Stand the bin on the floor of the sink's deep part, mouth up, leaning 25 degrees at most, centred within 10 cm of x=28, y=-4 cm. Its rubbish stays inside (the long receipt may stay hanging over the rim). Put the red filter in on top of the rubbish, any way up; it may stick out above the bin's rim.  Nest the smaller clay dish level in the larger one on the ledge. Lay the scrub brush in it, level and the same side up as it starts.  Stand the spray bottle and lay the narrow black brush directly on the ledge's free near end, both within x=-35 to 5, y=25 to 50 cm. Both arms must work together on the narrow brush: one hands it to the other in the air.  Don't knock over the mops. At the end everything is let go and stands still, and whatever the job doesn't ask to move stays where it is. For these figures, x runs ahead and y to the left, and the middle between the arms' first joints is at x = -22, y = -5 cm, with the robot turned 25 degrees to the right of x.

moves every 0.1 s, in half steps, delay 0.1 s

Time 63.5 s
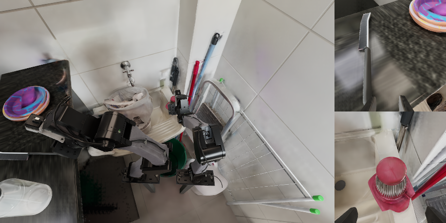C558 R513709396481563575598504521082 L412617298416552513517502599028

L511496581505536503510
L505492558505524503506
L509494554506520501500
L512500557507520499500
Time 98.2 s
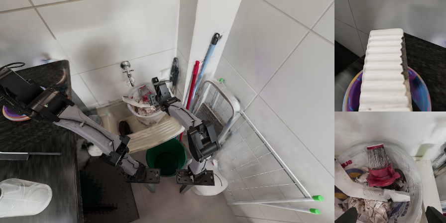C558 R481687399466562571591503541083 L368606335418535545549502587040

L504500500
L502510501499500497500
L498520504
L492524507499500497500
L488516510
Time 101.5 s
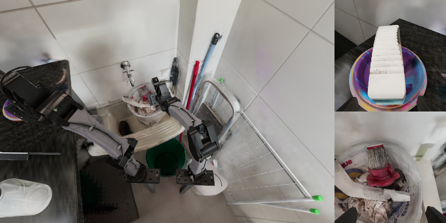C558 R481687399466562571591503541083 L377608330419541543547501588069

L530468488504504509500
L528470489503504508500
L526470488504504511500
L523468489504504511500
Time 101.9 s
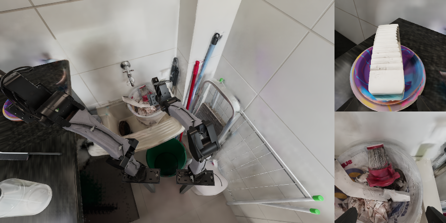C558 R481687399466562571591503541083 L378608329419541543547501588069

L519476494503502508500
L512482499502502505500
L504490500
L502494501
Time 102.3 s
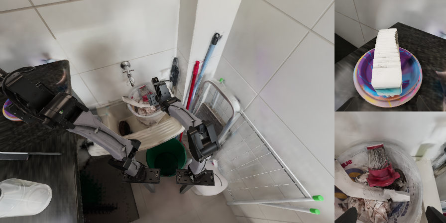C558 R481687399466562571591503541083 L381605328418537544548502588069

hold
hold
hold
hold
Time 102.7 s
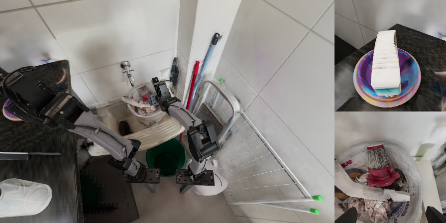C558 R481687399466562571591503541083 L381604328418537545549502587069

hold
L497504501
L497504501
L497504501
L497504501
L496506500
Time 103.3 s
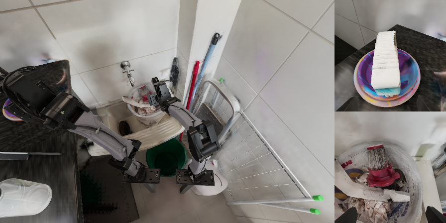C558 R481687399466562571591503541083 L381603328418536545549502587069

L495506502
L495506502
L495506502
L495506502
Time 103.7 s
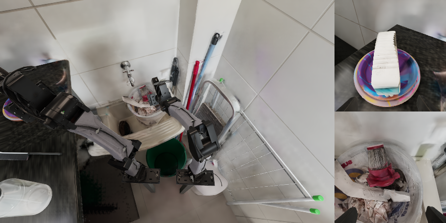C558 R481687399466562571591503541083 L382603328418536545549502587069

L495506502
L496506503
L497504501
L497504501
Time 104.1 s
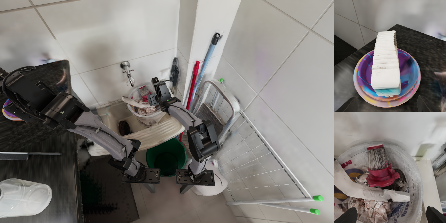C558 R481687399466562571591503541083 L381604328418536545549502587069

done
